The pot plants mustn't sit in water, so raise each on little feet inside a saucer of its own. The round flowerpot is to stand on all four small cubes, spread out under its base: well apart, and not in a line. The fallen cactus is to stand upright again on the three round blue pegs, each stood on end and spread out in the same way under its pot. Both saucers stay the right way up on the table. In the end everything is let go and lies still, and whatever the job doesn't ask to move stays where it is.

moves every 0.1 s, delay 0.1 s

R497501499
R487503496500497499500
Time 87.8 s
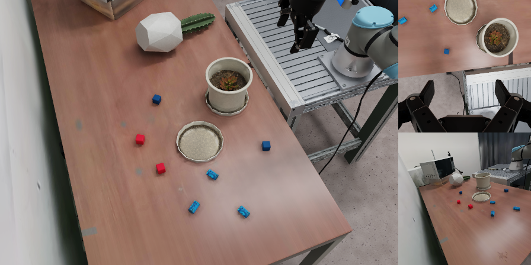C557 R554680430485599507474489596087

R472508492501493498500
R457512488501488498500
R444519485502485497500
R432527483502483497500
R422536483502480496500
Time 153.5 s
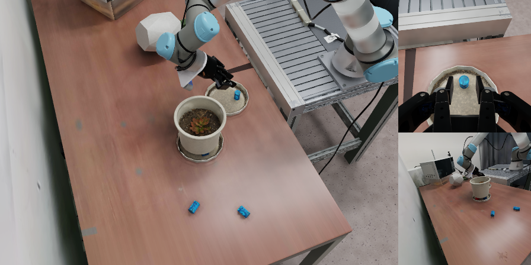C557 R529765470569571515522500402036

R511446469500491501505
R514453460499491501507
R515456456499491501500
R516459452499491500500
R516459452500491501500
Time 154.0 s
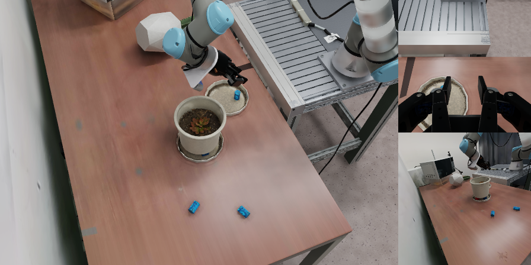C557 R535742454565571525536499407042

R516460452500491501500
R517460453500491501500
R517460453500491500505
R517459453500491501505
R516462455499491501507
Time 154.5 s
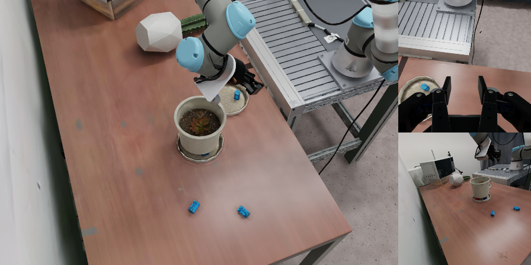C557 R543724433561572534549499413045

R515465457499492500500
R509479473500495500500
R504491488
hold
hold
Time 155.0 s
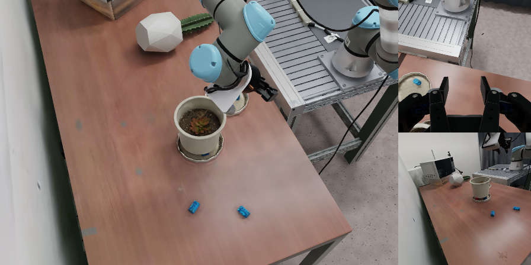C557 R548713420557572538556499417049

hold
R498504499499497500500
R492516494498490501500
R484533485498480502500
R477550475498470503500
R473562465498462503500
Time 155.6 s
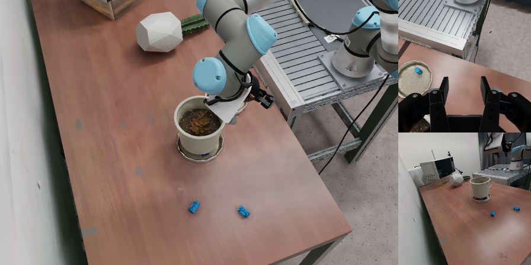C557 R544720416549574545569499428049

R471570456498455503500
R472576446500451502500
R475576438503448502500
R482575431505448502500
R491569428508449502500
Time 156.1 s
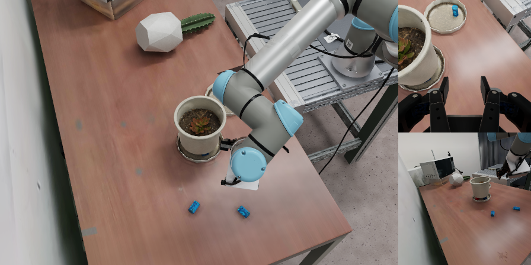C557 R531753393503576565600502493049

R500563429510452503500
R508554433512457504500
R514545441511463504500
R517535451511470503500
R516525464509477503500
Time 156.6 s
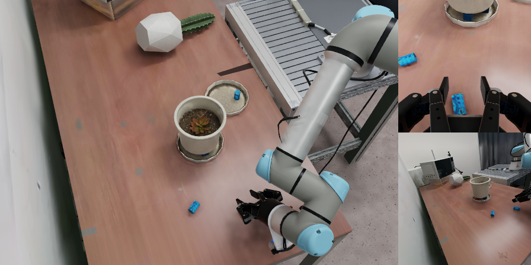C557 R533778363453564561580502559049

R512516478506486502500
R506507491502494501500
R502503498
hold
hold
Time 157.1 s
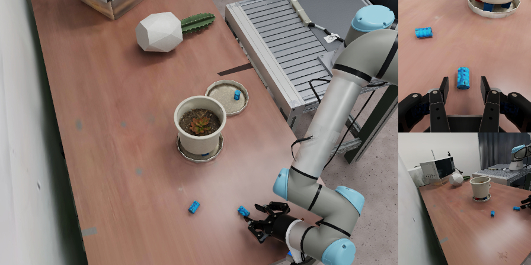C557 R537783355442559556569500572049

hold
R497503503
R494505505
R493507507
R493508507
R494510507
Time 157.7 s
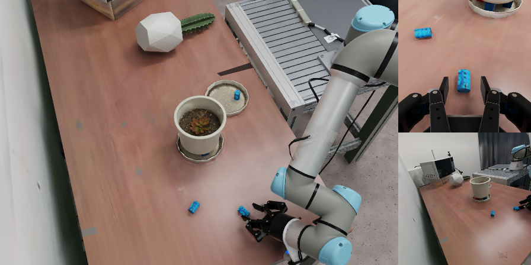C557 R535785356442559556569500572049

R494511506
R496510504
R497509503
R498507503
R499506503
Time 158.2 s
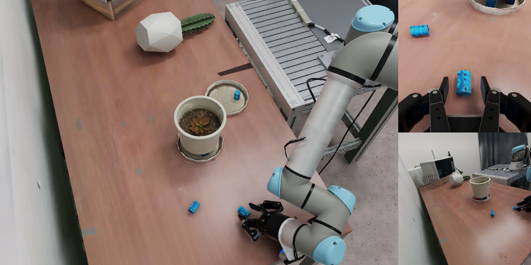C557 R533789358442559556569500572049

R499503502500500500460
R500502501500500500460
R499501501501500500460
R500501501501501500465
R500501500500501500478
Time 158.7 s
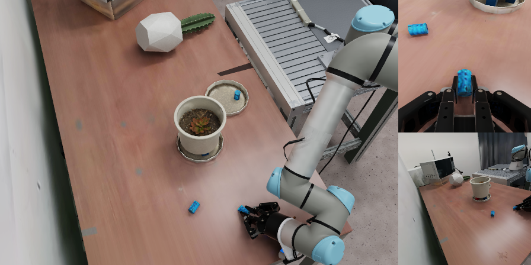C557 R533790359442559556569500572021

R500501500500500500478
R500501500500500500478
hold
hold
hold
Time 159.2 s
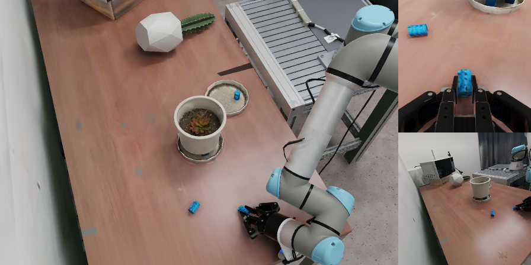C557 R533790359442559556569500572021

hold
R500488500
R500476500
R503465516495504502490
R505463533490509505490
R507462545486513507490
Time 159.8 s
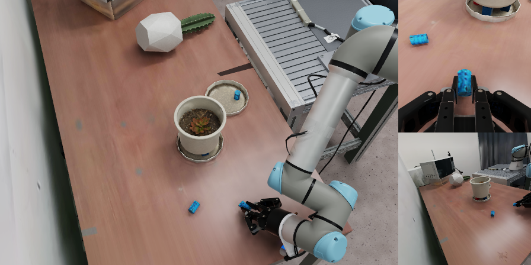C557 R534780364443560556573505569021

R506461545486514507490
R507462545486513507490
R506461545486513507490
R507461545486513507490
R506461546485514507490
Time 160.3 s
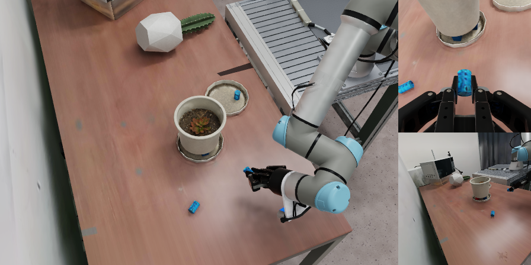C557 R537764385448567554584526548021

R507462546486513507490
R507462546486513507490
R507464543487512506490
R506466541487512506490
R503479525492508504490
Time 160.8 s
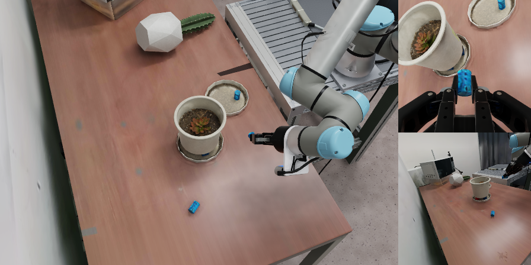C557 R540749404451572549587541526021

R501490510496504502490
hold
hold
hold
hold
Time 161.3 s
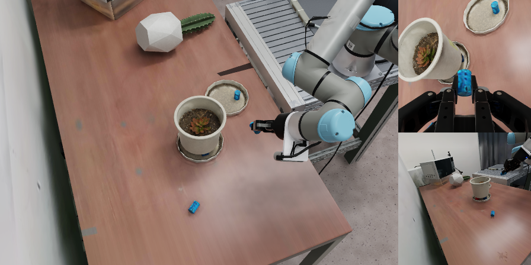C557 R541745408452574548587545519021

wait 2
R498501502499501501490
R494506507497505502490
R489515514492510504490
R484525522488516506490
R480533529484521509490
R477537536481526511490
R476540542478530513490
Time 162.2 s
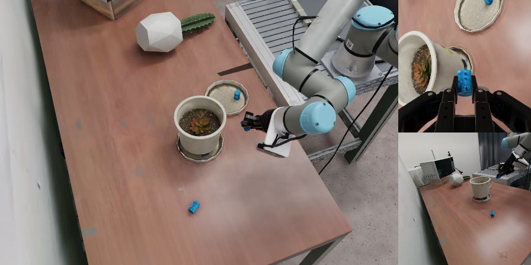C557 R534754416455577545584554491021

R476541547476533514490
R478540551476535515490
R480538554475536516490
R483535557475537517490
R487531558474537517490
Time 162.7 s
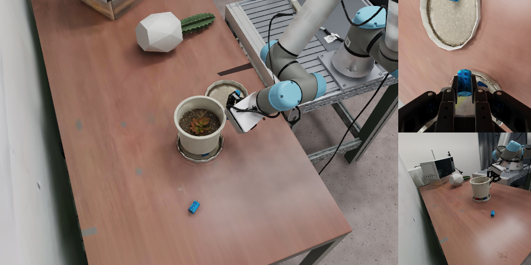C557 R523771439458583537548555432021

R491525557475537517490
R495520554476535517490
R498515551478533517490
R502511547480530516490
R504506542482527514490
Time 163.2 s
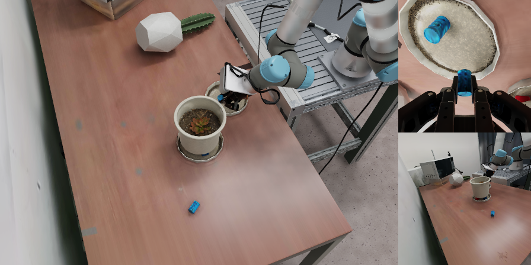C557 R519781466452583529483523404021

R505503535484523512490
R505501528487519510490
R505501520491514508490
R504501512494508504490
R502501505497503502490
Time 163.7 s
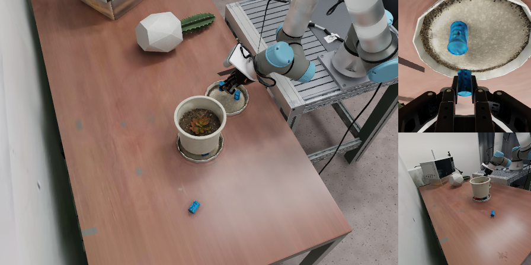C557 R520781477448581527455502410021

hold
hold
R502501500
R502501500
hold
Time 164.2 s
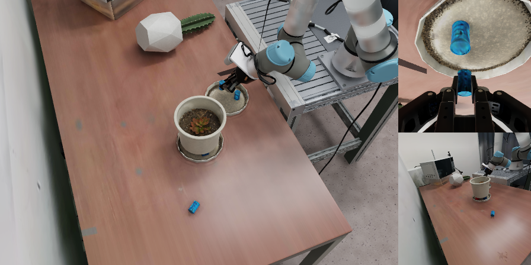C557 R521781478447581527454499411021

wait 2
R498504500
R497508501
R496511502
R496511502
R497510501
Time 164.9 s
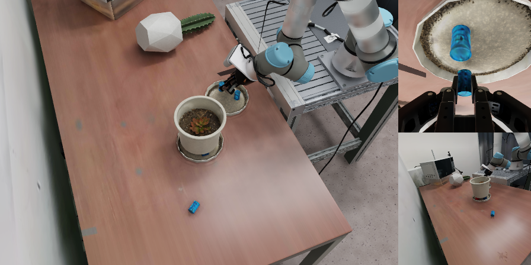C557 R520784479448581527454500411021

R498508500
R499506500
R499504500
R499502500500500500514
R499500500500500500514
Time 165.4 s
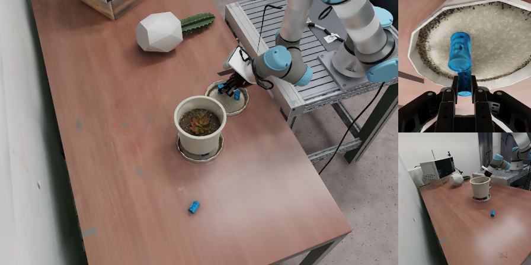C557 R520788479448581527454500411021

R499500500500500500514
R499500500500500500510
hold
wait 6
R508483496
R516465492
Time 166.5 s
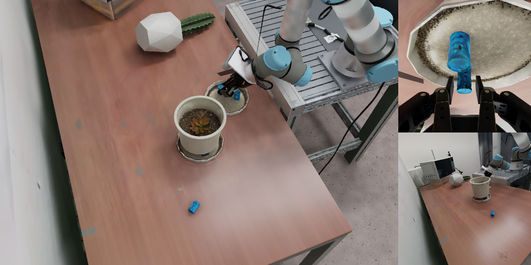C557 R520787479448581527454500411035

R515455475500493502500
R507458461500485505500
R502461449499479506500
R502460449499479507500
R503460448499480506505
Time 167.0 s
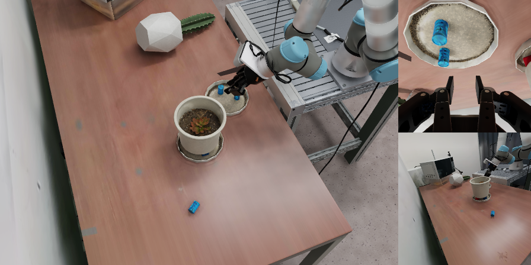C557 R524769464440578516471497404035

R503461448500480506505
R503460448499480506507
R502460448499479507500
R503459449499479507500
R502460449499479507500
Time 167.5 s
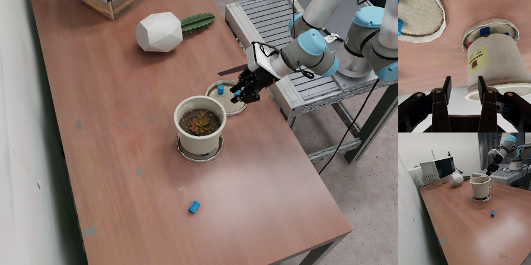C557 R525751440430572494504495400042

R503459449499479506500
R503460448499479506500
R503459448499479506506
R503460448499480507506
R503461451499481506507
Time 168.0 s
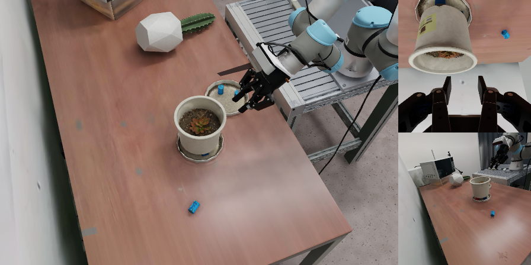C557 R527731415430564467540495408048

R503463453499482506500
R502477472500488504500
R501490488500495502500
hold
hold
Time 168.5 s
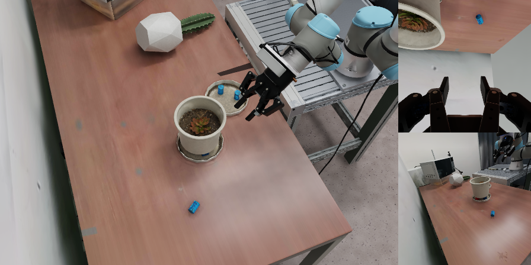C557 R527722403433560455554497416049

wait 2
R497501497
R487508489500498500500
R474518478500496501500
R463531467500495501500
R457544459500494501500
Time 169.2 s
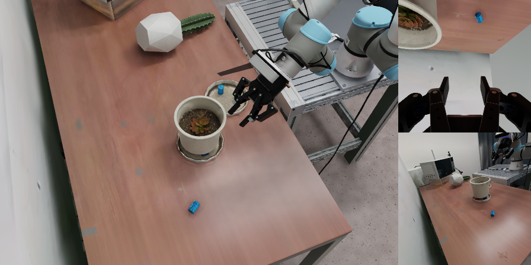C557 R521726398434559453556498417049

R455557454500493501500
R457570452500492502500
R463580452499492502500
R471586455499492502500
R480584462500493501500
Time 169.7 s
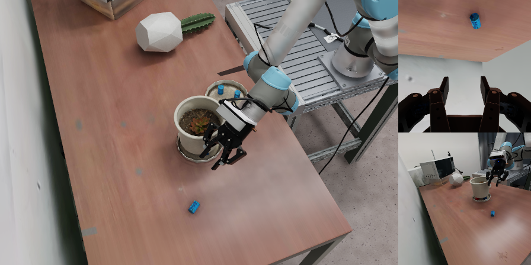C557 R501758375439557445566499425049

R489577469500494501500
R495562478500495501500
R499541486500496501500
R500519494
R501505498
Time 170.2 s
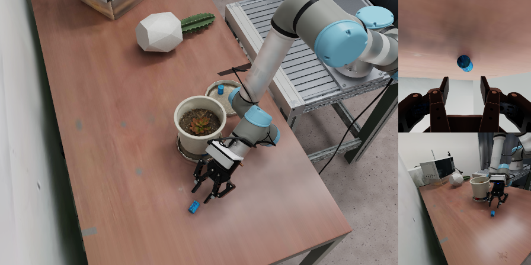C557 R498782366442556441571500430049

hold
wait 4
R498503498
R495505495
R493508493
R493509494
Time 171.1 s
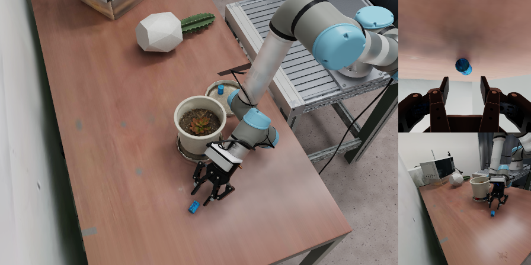C557 R497784364442556441572500430049

R494510495
R495509495
R496509496
R497508497
R497507499
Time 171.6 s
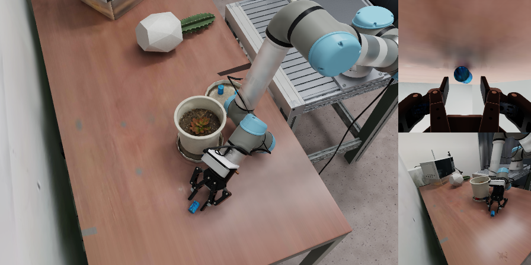C557 R495788362442556441572500430049

R498505499
R499502500500501500460
R499500500500501500460
R499500500500500500460
R499499500500500500465
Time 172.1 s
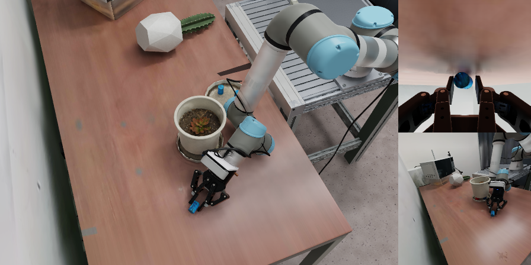C557 R495790362442556441571500430028

R499499500500500500478
R499500500500500500478
R500499499500500500478
hold
hold
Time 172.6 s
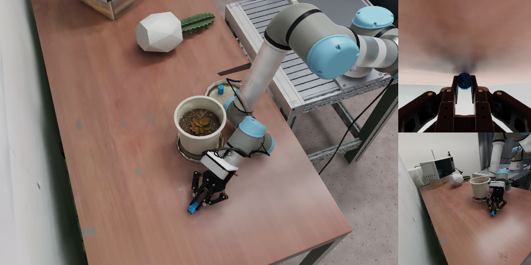C557 R494790362442556441571500430021

hold
hold
R500488500
R500476500
R512465507499502494490
R523462514498505487490
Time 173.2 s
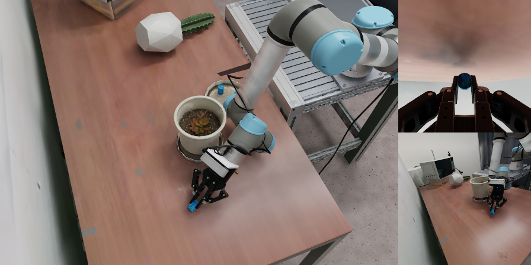C557 R495784362442557441571500430021

R532460519497507483490
R531459519497508483490
R532459519497507483490
R532459519497507482490
R531461518498507483490
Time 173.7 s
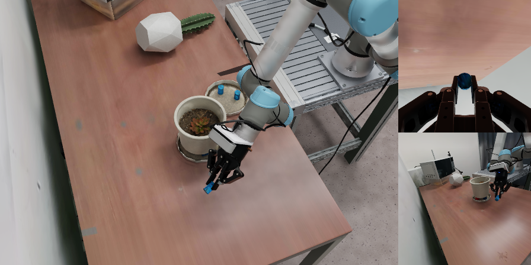C557 R509766370452568444561479423021

R529464517498507484490
R517478511499504491490
R507491505499502496490
hold
R500502501
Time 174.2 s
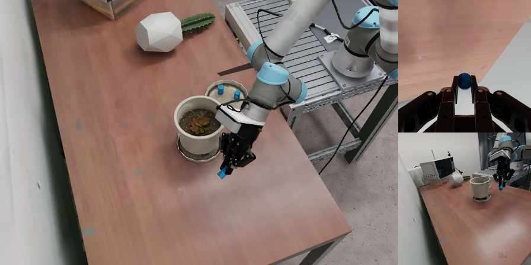C557 R517755375460574446551468420021

R500502501
R500502501
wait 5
R497495508499503499490
R489483531497511495490
R480466563493523490490
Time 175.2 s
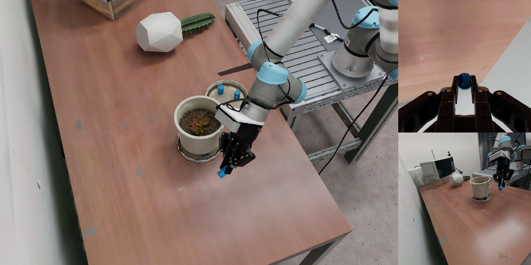C557 R516754379459574447546466418021

R478453592489533486490
R484448609486540484490
R494450615485543483490
R505456610484543484490
R514466595485539487490
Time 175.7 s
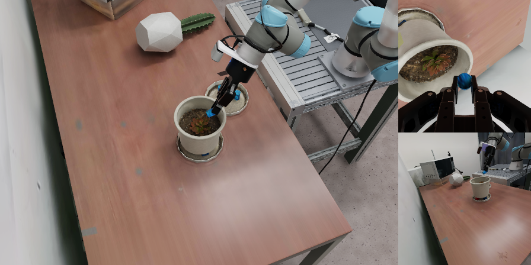C557 R510735421450576458490447416021

R517476573487532490490
R513486545492521494490
R506493519496509497490
R502498504
hold
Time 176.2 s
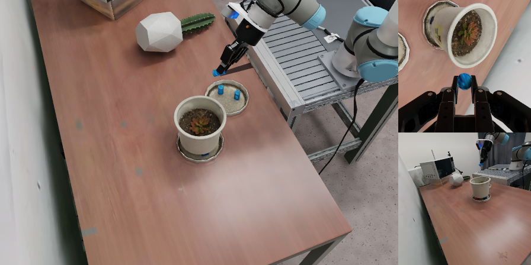C557 R515727446446577466454439435021

hold
hold
R498508503498502497490
R495531511494507487490
R494563522488514473490
R497588531483521461490
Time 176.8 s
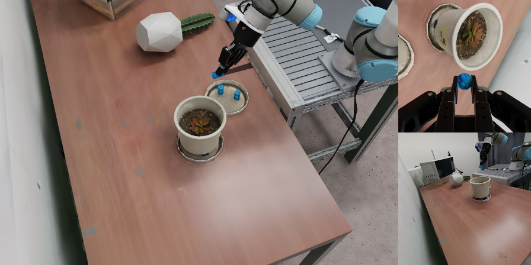C557 R514733448452581465445441441021

R505599535480526455490
R513596534479528453490
R519583529480527456490
R519564521483523463490
R514540512489516476490
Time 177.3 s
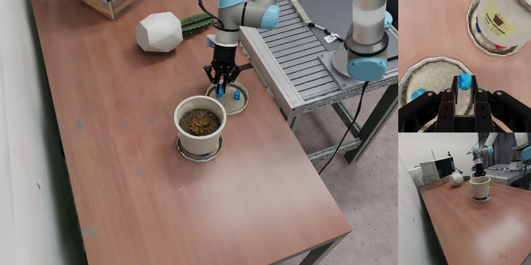C557 R518774463495586450402486485021

R507518505495507489490
R502504501
hold
hold
hold
